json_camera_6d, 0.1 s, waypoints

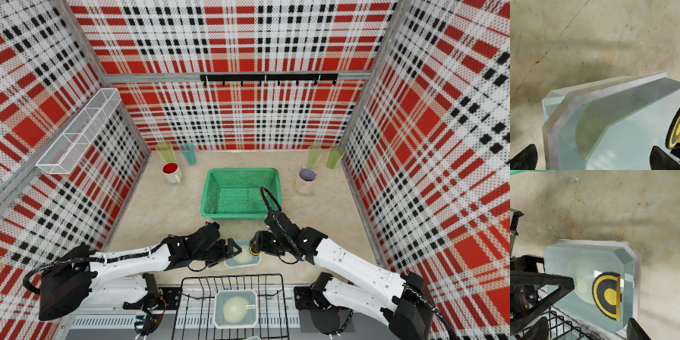R 12 274 740, -58 34 74, 81 35 47, 59. L -92 326 790, 63 34 70, 75 -50 -43, 88. Camera 866, -1 -65 -76
{"right": {"position": [0.012, 0.274, 0.740], "rotation": [0.096, -0.870, 0.484, 0.806, 0.353, 0.475], "gripper": 0.059}, "left": {"position": [-0.092, 0.326, 0.790], "rotation": [-0.204, -0.792, 0.576, 0.749, -0.504, -0.429], "gripper": 0.088}}

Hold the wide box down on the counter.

{"right": {"position": [0.035, 0.276, 0.738], "rotation": [-0.008, -0.873, 0.488, 0.920, 0.185, 0.346], "gripper": 0.028}, "left": {"position": [-0.113, 0.347, 0.799], "rotation": [-0.204, -0.787, 0.583, 0.787, -0.486, -0.381], "gripper": 0.088}}
